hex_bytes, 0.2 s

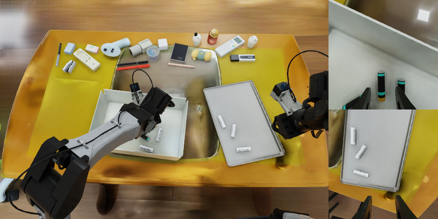R 350 658 268, -11 96 27, 92 0 38, 35. L -78 763 350, -14 85 51, 95 -3 32, 37. Camera 818, 0 90 44, 100 0 0

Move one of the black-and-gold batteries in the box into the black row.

8078097FD8008008009C87FB80080C8037F98039C8
